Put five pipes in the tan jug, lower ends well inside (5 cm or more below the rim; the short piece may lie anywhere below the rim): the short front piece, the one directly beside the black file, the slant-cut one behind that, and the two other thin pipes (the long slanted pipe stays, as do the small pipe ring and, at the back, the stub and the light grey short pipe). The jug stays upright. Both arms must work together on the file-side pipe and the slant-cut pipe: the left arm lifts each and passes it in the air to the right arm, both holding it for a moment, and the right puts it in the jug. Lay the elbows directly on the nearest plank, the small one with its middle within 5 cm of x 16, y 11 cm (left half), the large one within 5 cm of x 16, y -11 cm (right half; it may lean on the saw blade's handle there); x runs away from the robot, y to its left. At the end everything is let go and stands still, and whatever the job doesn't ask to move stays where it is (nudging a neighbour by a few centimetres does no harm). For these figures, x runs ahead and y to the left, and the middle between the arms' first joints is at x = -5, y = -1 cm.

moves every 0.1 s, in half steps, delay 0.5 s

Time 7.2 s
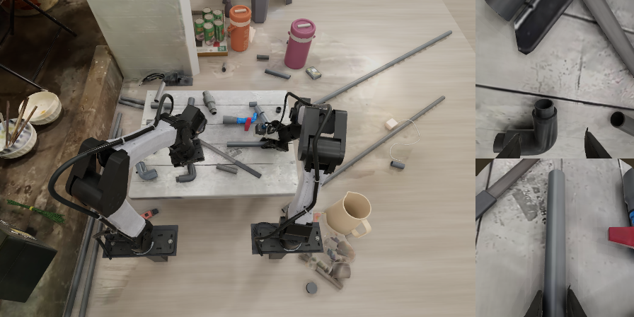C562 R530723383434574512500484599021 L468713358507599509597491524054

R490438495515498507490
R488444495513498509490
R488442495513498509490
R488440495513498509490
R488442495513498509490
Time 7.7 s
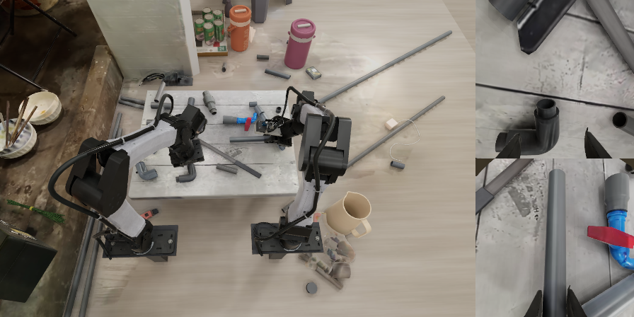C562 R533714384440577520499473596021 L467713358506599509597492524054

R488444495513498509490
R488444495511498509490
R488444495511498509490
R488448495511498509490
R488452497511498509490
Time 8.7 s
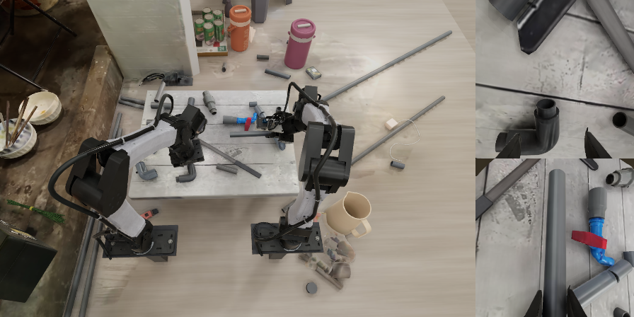C562 R533707385441577526498466594021 L467713358506599509597492524054

R492474499505498508490
R496486502504498504490
R498492502
R500494504
R502496504
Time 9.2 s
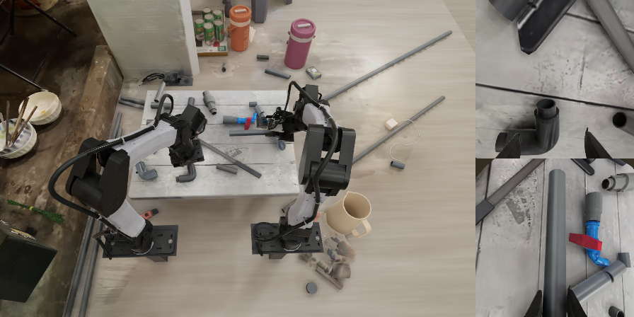C562 R532703384440575528498464593021 L467713358506599509597492524054

R504496504
R502496504
R502498502
hold
hold
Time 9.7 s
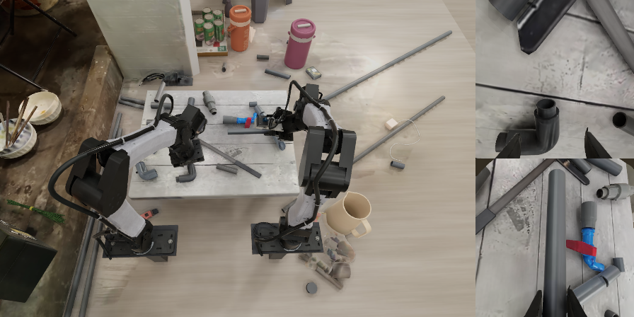C562 R531702384438573528498463593021 L467713358506599509597492524054

hold
R506496497498504500490 L500506500498498500500
R513494491496508502490 L498512500496494502500
R528490476490518501490 L496526500492492503500
R543490463484528503490 L494536500488490505500
R556496448478538504490 L494542498488492505500
R564510435469544506490 L496542502490494505500
R566520429465546507490 L498536504492494503500
R568522429465548507490 L500534504494496503500
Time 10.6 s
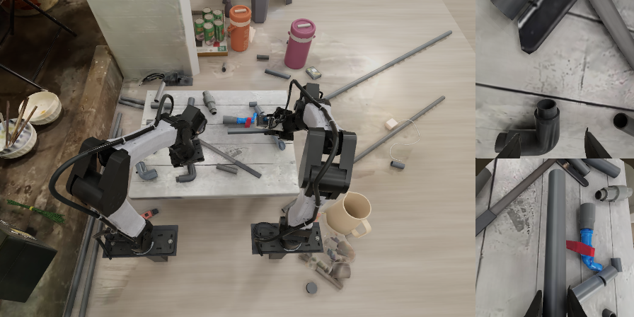C562 R532700383438573529499463593021 L467714358505600508597493525054

R566522431465548507490 L500524506
R566522431465548507490 L502516506498498500500
R564522429465546507490 L500510506500498500490
R564524429467546507490 L502510506500498500490
R564522429467546507490 L500510504500498500483
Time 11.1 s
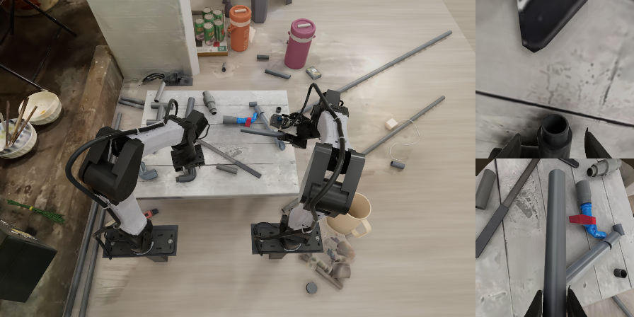C562 R544696374443575535522473594021 L466722356500600499596500529054

R562522427467546507490 L498510504500498502488
R562522427467544507490 L496508504498498502477
R562522429467544507490 L494510502498500502482
R562520429467544507490 L494508502500500502488
R564516431467544505490 L494508502500500504488
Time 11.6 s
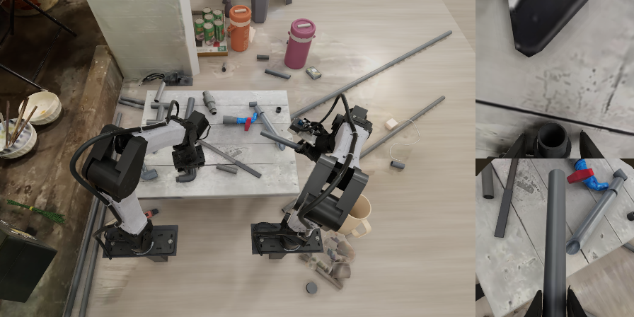C562 R559695361452579538554492584021 L467724356501600498596500529039

R568514433469544506490 L494508502498500504488
R572514436469544506490 L494508502
R567524437469542508490 L496502504500500502490
R565534437467542507490 L496496504502500502490
R559546437467540509490 L498482506506500498490
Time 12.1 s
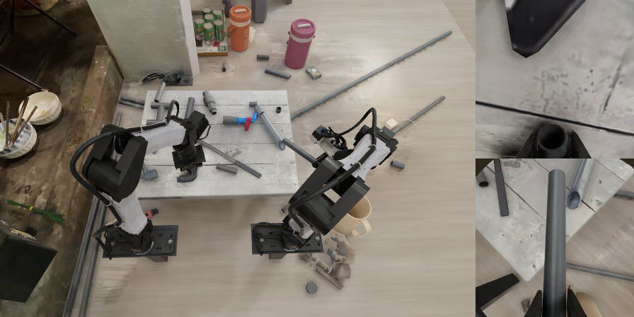C562 R571695348458583537574507566021 L467724356502600498596499529029

R558552435469540509490 L499466508510500497490
R558558435469540509490 L498454504514500495490
R560560435469540509490 L496444504519500494490
R558562435469540511490 L491450491517500493490
R556562434469540511490 L488464481512500495490
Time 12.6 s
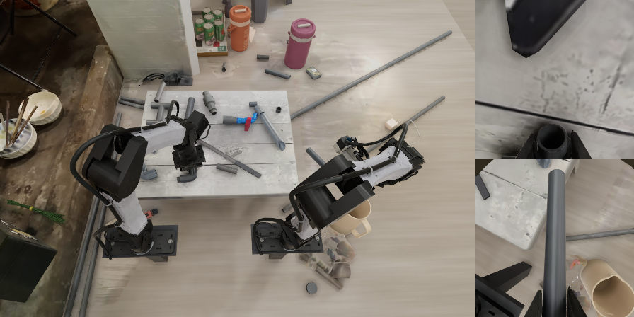C562 R584697337467588535590517541021 L467724356502600498596499529029

R555558438471540510490 L486484477506500498490
R549552444473536508490 L489494483502500500490
R538544451477530508490 L493496487
R530540458479526508490 L495498494502500500490
R525536464481522506490 L496500498502500500490
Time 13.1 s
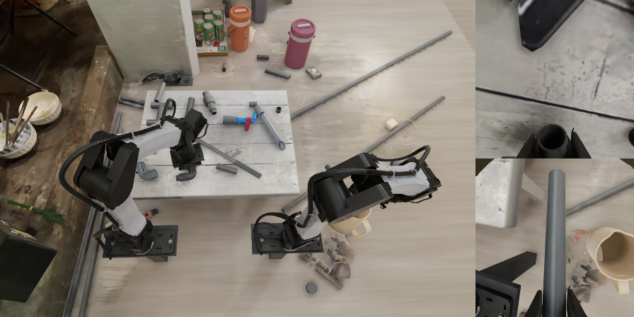C562 R597706324472591529596526510021 L466719355504600503595495529029

R521534468483520507490 L500500502502500500490
R519532469485518507490 L500502502
R516530473487514507490 L498504502500500502490
R510526479489510507490
R508524481490510505490 L500502502
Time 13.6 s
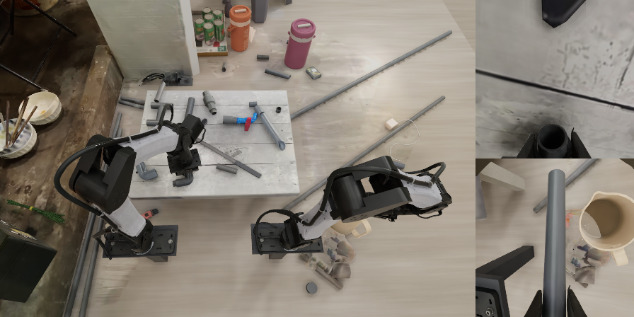C562 R605712317474594524595528490021 L464721352503600500595497530029

R510524479490510505490 L500502504502500500490
R512526477490512505490 L500506504500500502490
R510526481492510505490 L500506502
R503522484492508505490 L500502504
R501520486494506505490 L500500504
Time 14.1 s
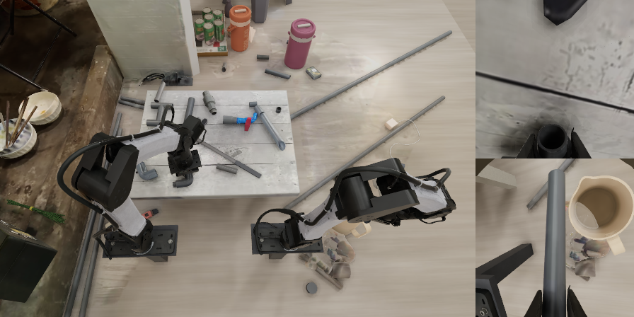C562 R607714314475594522594529483021 L464723351502600499595499530029

R501520488494504505490 L500500504
R501520488494504505490 L500500504502500500528
R501520488494504505490 L500500504502500500528
R499514490496504506490 L502502504502500500518
R498508494
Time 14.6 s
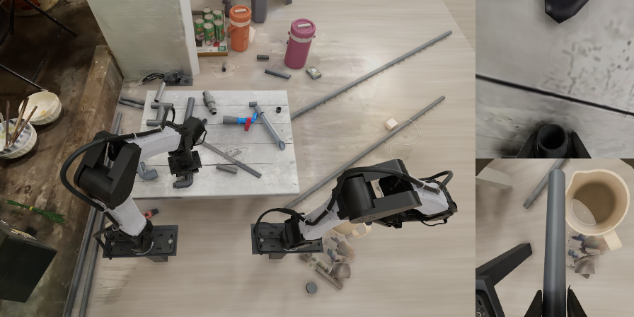C562 R609715313476595521594529479021 L464724351501600497595500530029

R500504496
hold
hold
hold
hold
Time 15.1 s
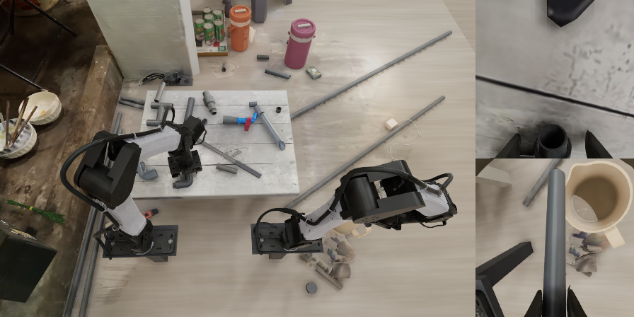C562 R609717311474595519592530477021 L463724351501600497595500530055

hold
R502498502496500500490 L502494502504500498500
R504494502490502499490 L502486504506500498500
R510490503478504498490 L503466506513500493500
R514486503470508498490 L505444508519500490500
R511488507460510499490 L507416513529500484500
R511490507452512500490 L509400515536500483500
R511498509448514500490 L501402516531506487500
R511506509446516500490 L493410517525510490500
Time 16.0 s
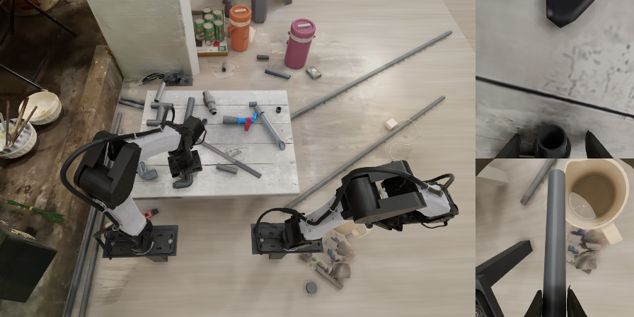C562 R611717311476596516592528473021 L464724351501600498595500530055

R507514515446518498490 L483426533518522497496
R502520520446518496490 L479428556518534499500
R498532526452516496490 L476440574516548503493
R496540526458514495490 L474458576509556507495
R496554520470510496490 L472476574505562510493
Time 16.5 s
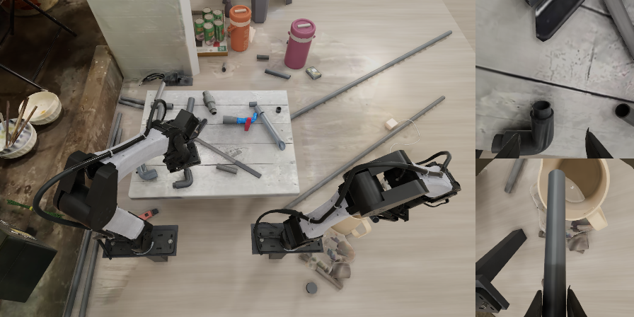C562 R615716314476597491591519463021 L464710353509599513595488529055

R499560516480506496490 L472480572505566510495
R503568516490502495490 L472480574507566511500
R501570518492500497490 L472482576505566510500
R493572517494498502490 L472484576505566510500
R487576515494496503490 L470486578505566510500
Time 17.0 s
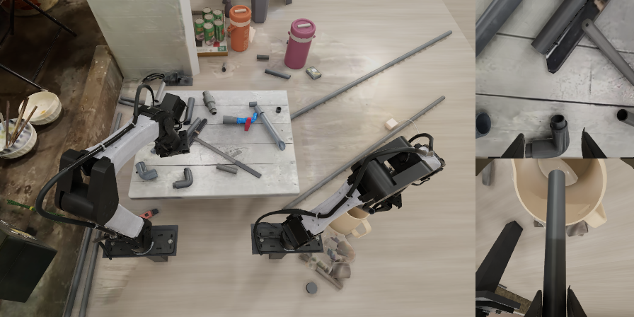C562 R615724319474591467587508452021 L456705366506599515599492509046

R487574515494496503490 L468488576507566511500
R485568513494496505490 L470488572507562511500
R483546509496496506490 L480484553505548508500
R491538511 L487492541503540506500
R497532516 L489496537504532504500
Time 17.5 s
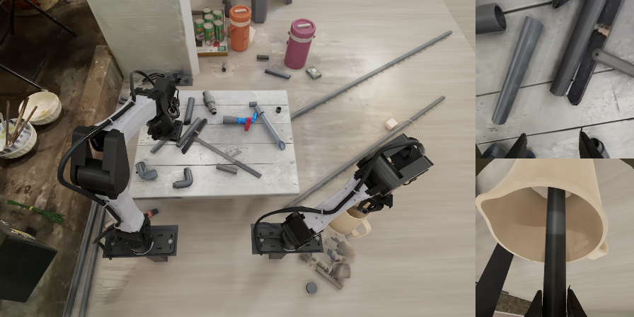C562 R618737323476591466586503449021 L450707378503599511598499479044

R495532516 L487500533502526504500
R489524511 L492500525502520504500
R491514511 L496496522502514502500
R493508511 L499494518502510500500
R493508511 L501492518504508500500
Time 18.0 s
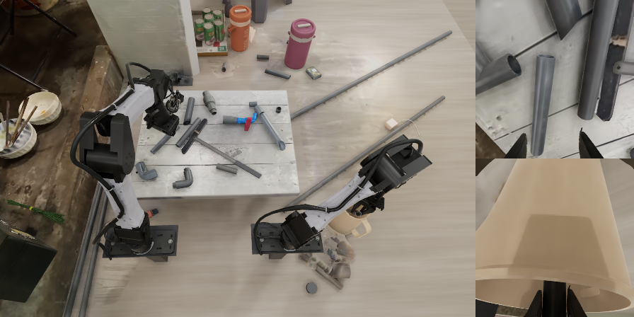C562 R618749324475590465586504449021 L445710388502600509588503452044

R493508509 L499492518504506500500
R491508507498498500514 L501492518504506500500
R491506507498496500507 L501494518504504498500
R491504507 L500488520504504498500
R489502507 L500482520506504498500
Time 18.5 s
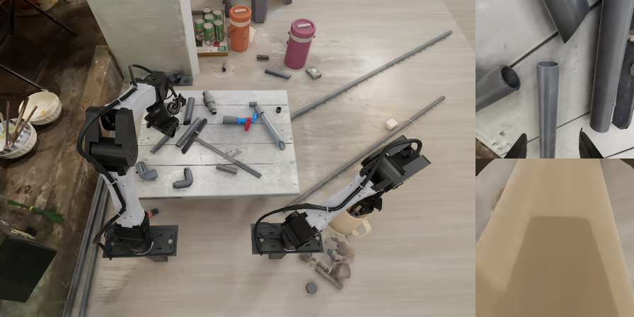C562 R618753325475590464586504450021 L444715390500600505583502445044

R489502507 L502478522508504499500
R490504505 L502476520508504499500
R492502499 L500476520508504499500
R494502498 L502476520508504499500
R494502496 L501480514506504498500
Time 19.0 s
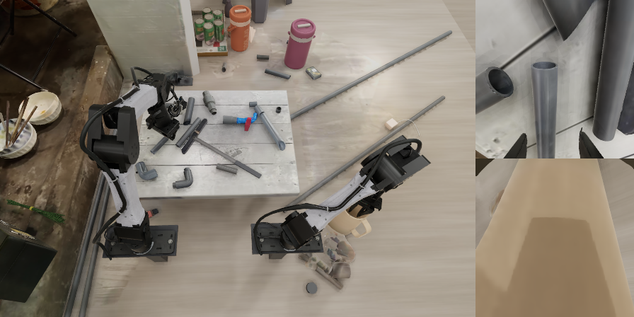C562 R618754325476590464586503449028 L443718390500600501583501444044

R494502496 L500486506
R494502498 L500492502
R494502496 L500492502
R496502498 L502492500
L502494502
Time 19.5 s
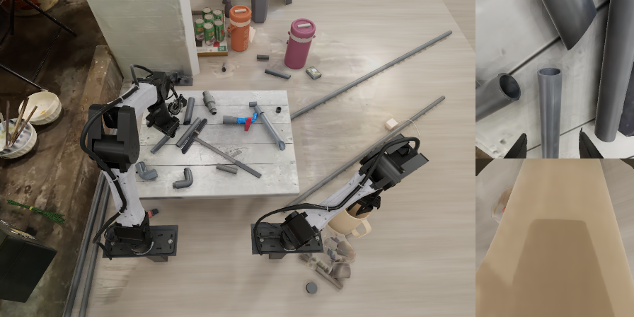C562 R617754327476590464587503451028 L444716392500600504582502443044

L500494500
L500494500
L500496500
L500496500
L500496500
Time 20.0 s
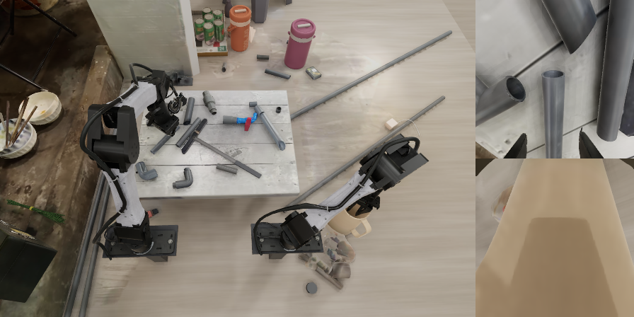C562 R617754326476590464587503451028 L443716393500600505582503443044

L500496500
L500496500
L500496500
L500496500
L500496500
L500502500
L498508500
L498522496494498502500
L497536494492498501500
L497548494490498501500
L497560492486500501500
L497566490484500501500
L499570488484500503500
L501558492488500501500
L501552490488500501500
L501546490488500501492
L501544490490500501492
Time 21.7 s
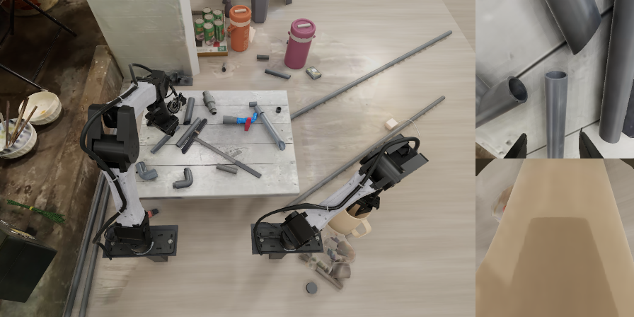C562 R617754326476590464587503451028 L443717393500600504582502443044

L501540490490500501500
L501538490490500501500
L501538490490500501500
L501538492492500501500
R502494500 L501532492492500501489
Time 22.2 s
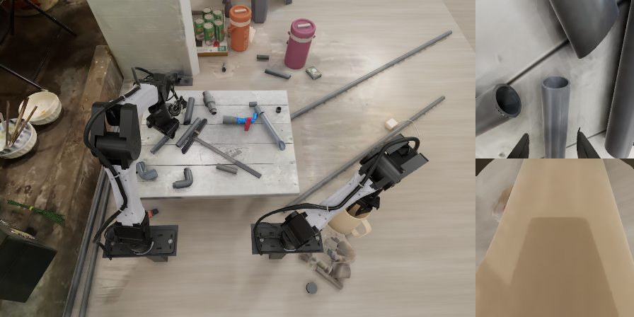C562 R617754326476590464587503451028 L443721393500600501582501443038

R504488502502502498500 L500518494496500500489
R510476505504500494500 L500516494496500502478
R515462509505500492500 L500516494496500502483
R521440512507500489500 L498516494496500502488
R529420516509500485500 L498516494496500502489
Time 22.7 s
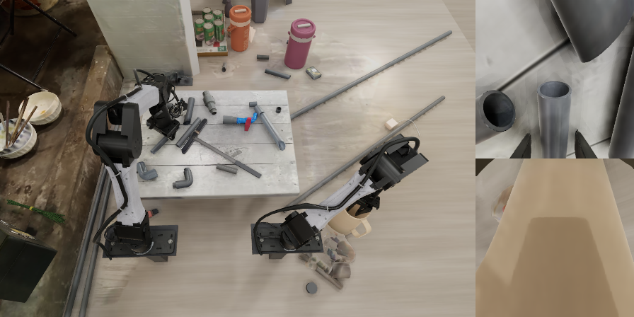C562 R617754326476590464587503451028 L443724392500600499582500443034

R529408516509500485506 L498516494496500502489
R525406514509500487506 L498516494
R517410513509500491509 L498508494
R515410517511498491506 L498502494498500502490
R506414523517492491506 L498482496504500500490
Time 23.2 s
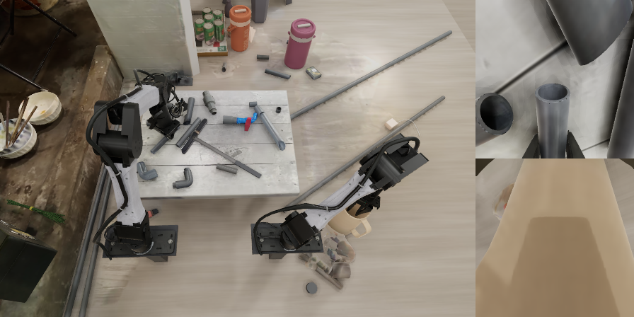C562 R617750327477591464587503451028 L443724392500600499582499443021

R498418530521486494500 L498464498508500501490
R479426532526480498500 L500438500514500499490
R457436531528474504500 L500412502520500500490
R445444530531470509505 L502386504526498498490
R443444533533468511505 L502372506530498496490
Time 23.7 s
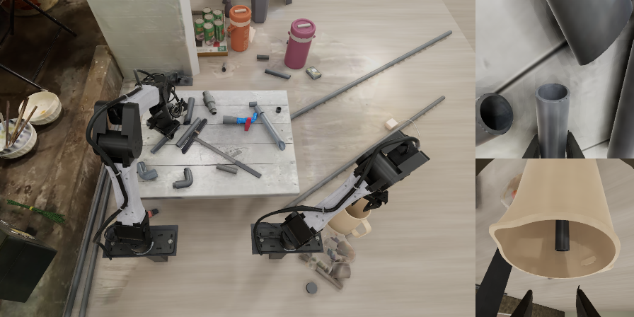C562 R617738327478591465587502451039 L443724392500600499582499443021

R443444535535468511506 L506376500527494494490
R443446535535468511500 L512382497523488492490
R439446533535468511500 L527396494517478485490
R437446533535466511500 L540402499516470479490
R435446533535466511505 L554416496512464475490
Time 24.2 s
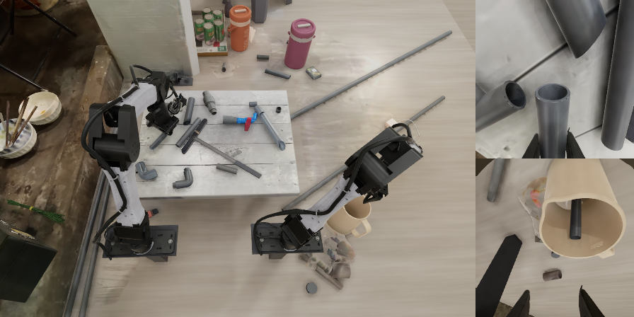C562 R610727331482595474593508465046 L443714394501600508582504443021

R437446535535466513505 L565428493509458469490
R435446535535468513505 L569438490505456466490
R435448535535468513500 L569442488503454466490
R433448533535468513505 L571442486499452466490
R433448533537468513500 L572444484497452466490
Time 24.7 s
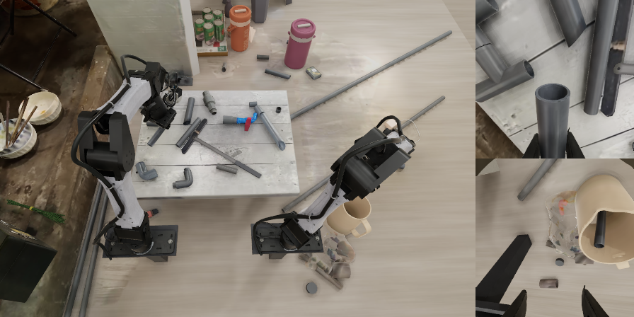C562 R600720336480597486597518483050 L444704391503599510588503453021

R433446533537468513500 L570444484497452466490
R431446532537468513500 L569444486495452467490
R431446532537468513505 L570446484493452467490
R431448530537468513505 L570448482491452469490
R431448530537468513500 L570450482487454469490
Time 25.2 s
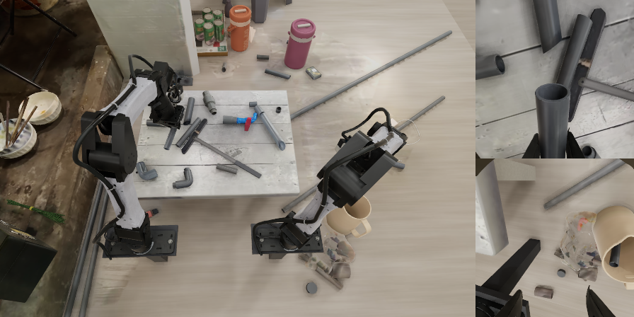C562 R589712341474597497597526505058 L454703388514599507597488478021

R429446530535468513500 L570452480485454469490
R427446528535468513500 L568452480482454470490
R429444528537468515500 L568456480480454472490
R430444526537468515500 L568458480478454472490
R429444528537468515500 L568460480476456474490
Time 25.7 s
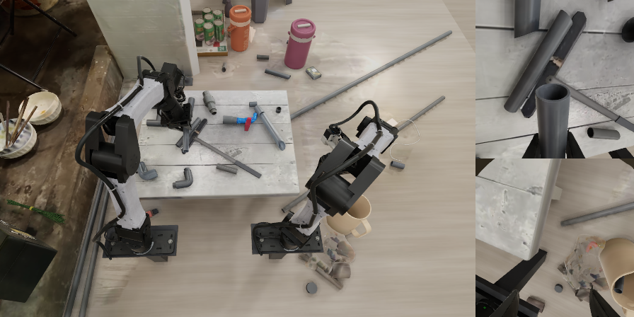C562 R578705346468594508591529528063 L464702385525597504596475509021

R429442530537468515500 L568462482474456476490
R429440528539470515500 L570466482472456476490
R431436530539470515500 L568470482470458477490
R431434530539470513500 L568472482468458477490
R431432530539470515500 L568470483468458479490
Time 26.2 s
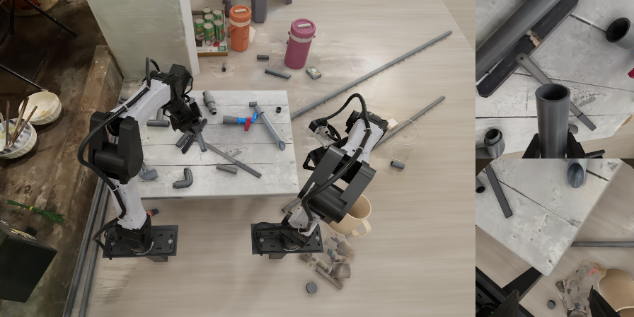C562 R566698350459590515582529550063 L474701381536593499586467539021

R433428533541470513500 L570468484466458479490
R435426533543470516500 L570468484465460481490
R433426533543470516500 L568468483463460481490
R433426531543470516500 L568468483463462483490
R433424531543470516500 L568468483463462483490
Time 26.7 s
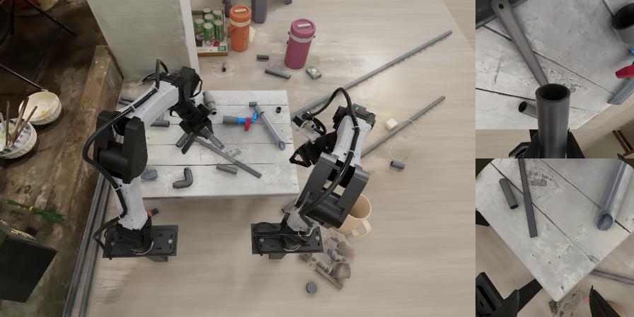C562 R552691355448583519566525571064 L485701376546588492568471568021

R435424531543472516500 L563470485465464485490
R437428531541472515500 L559470485465468485490
R438438527537476515500 L549468488473474488490
R440448525533480513500 L541468491479480488490
R444466521525486512500 L533466495489488489490
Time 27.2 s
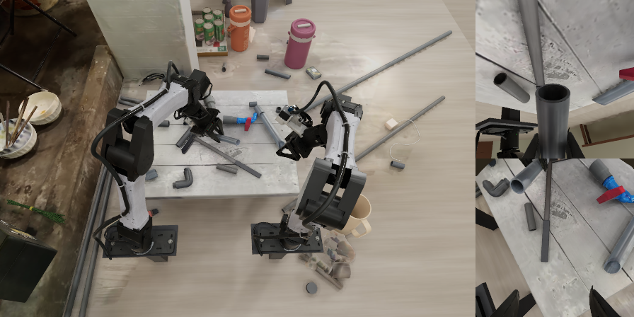C562 R541685358438576521551518584064 L494701373553584485549484586021

R447480516517492511500 L526468498495494490490
R449496510509498511500 L522468498499498490490
R452504502503500510500 L520470498499500490490
R464498497501502510500 L518470497501500490490
R472496496499504508500 L518470497501500490490
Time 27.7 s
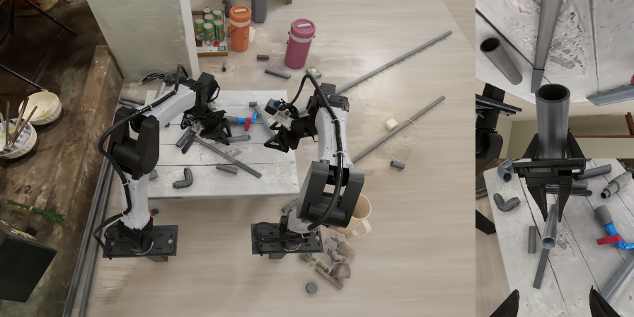C562 R528679365431569523534503594064 L501701370558579479533501595021

R476494498501504508500 L514474497501500492490
R476494498503502506500 L510478499
R480492496503502506500 L506484500
R482490497504502504480 L502488500
R484490497504502504480 L500490500
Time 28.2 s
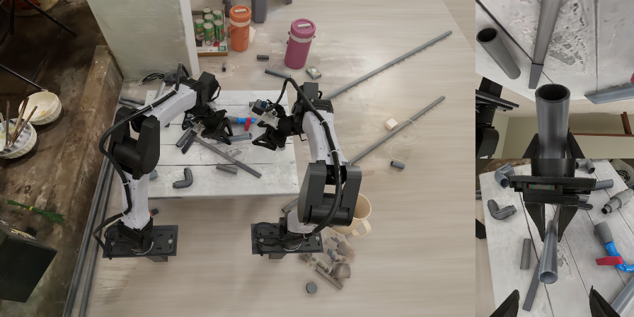C562 R521683368429567524533501595064 L502700370560577479531502595021

R484490499504500504490 L498492500
R488488497 L498492500
R490488497504500504500 L498492500
R492488497 L498492500
R492488495 L498492500
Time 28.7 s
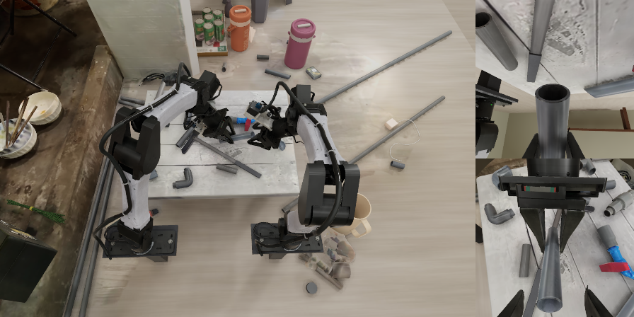C562 R517685369429566524533501594049 L504699370562576479531501595021

R494486496504500504500 L498494500
R494486496504500504500
R496484496506500504500
R496484496506498504500
R496484496506498504500
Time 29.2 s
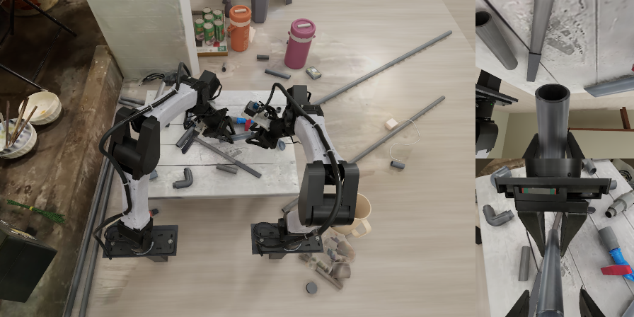C562 R516686369429566524534502594044 L504698370562576479531501595021

R496486498504498504500
R496490498
R498494500
R498496500
hold
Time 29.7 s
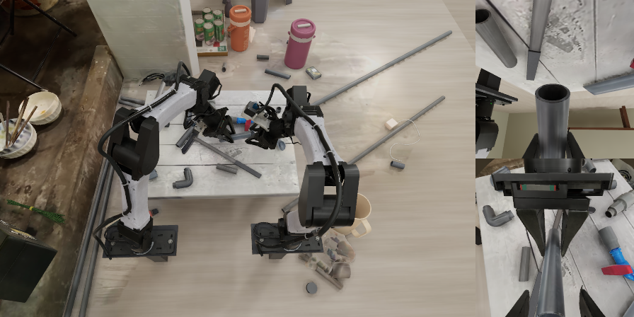C562 R516686369429566525534502594044 L504697370562576480531500595021

hold
hold
R502498500502500500465
R502498500502500500465
R500500500500500500483
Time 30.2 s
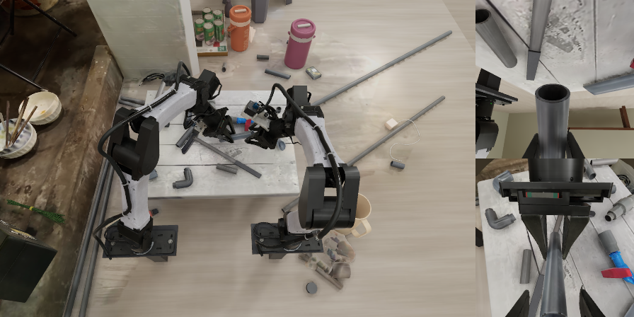C562 R515685368428564525533501594044 L504697370562576480531500595021

R502500502500500500489
R502500502500500500489
R502500502500500500488
hold
hold
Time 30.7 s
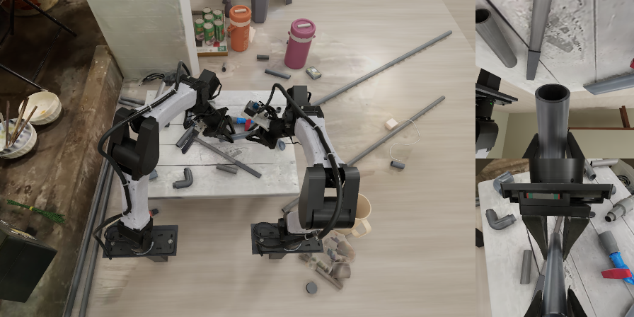C562 R515685368427564525533501594021 L504697370562576480531500595021

hold
hold
L500502500500500502534
L500502500500500502534
L500502500500500500520
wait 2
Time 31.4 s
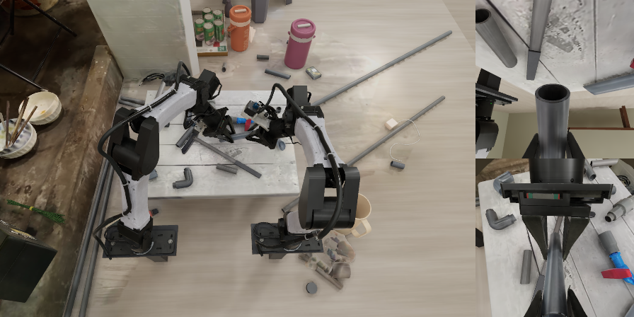C562 R515685368427564525533501594021 L504697370562576480531500595021

hold
R502498500 L494494502
R504496498 L490488503
R512488497 L479472510502502500500
R520480498 L468460519506502500500
R534468499504502498490 L459460535512508503500
R543460495506502498490 L454470544518512505500
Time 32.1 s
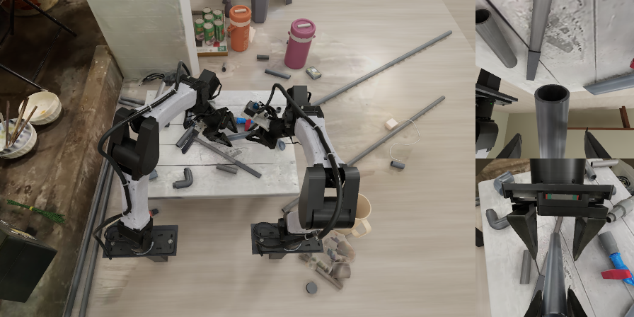C562 R515685368427564525533501594021 L504697370562576479531500595053

R557460495504508496490 L457492555525524510500
R565462495504514496490 L459522559527530516500
R573472496501524492490 L459546565528536522500
R577480494497530492490 L455552564530538525500
R581486491491536489490 L452550566532538525500
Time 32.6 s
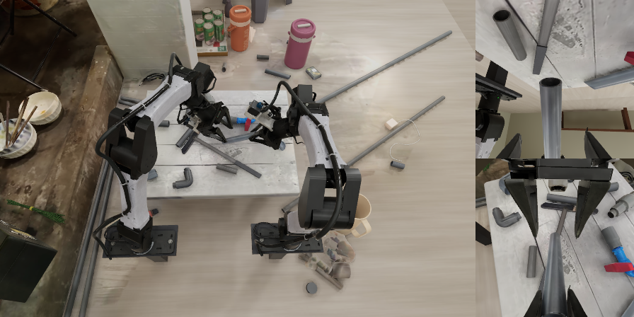C562 R518682366428565523534505594021 L499690372560577479533500595053

R583492489487540487490 L450546568532540527500
R585494487485544487490 L450546568530540527496
R586494485483546487490 L448550568530540527500
R586496481479548488490 L448550566530540529500
R586496477479548490490 L447550564530538529500
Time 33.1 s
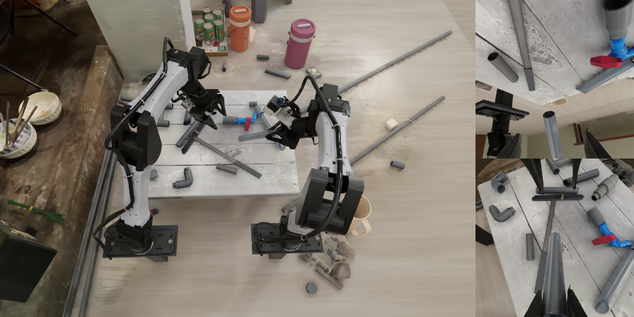C562 R532677364432567529547509588021 L492688383550585485550486586053

R585498473477548490490 L447548564528538530500
R585498471477548490490 L446548566528538530500
R583498467477548492490 L446548572530540531500
R583500463476548494490 L446550570530540531500
R580502458476548494490 L446548570530540531500
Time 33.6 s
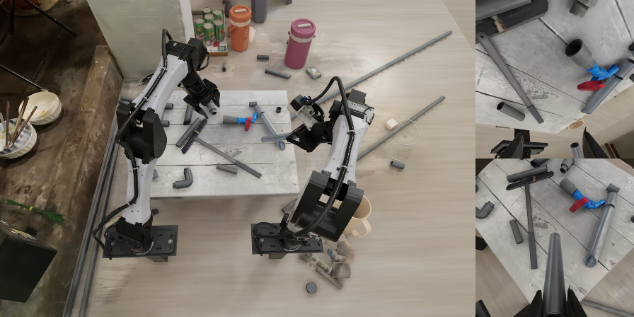C562 R548677361445574538570516570021 L485691395536593496570476567050

R578504454474548496490 L446550566528538530500
R576512450474546498490 L443558560523538532500
R574520450474544498490 L441564553519538534500
R568536449476542500490 L442560551519538534500
R560546449476540500490 L444556552521538534500
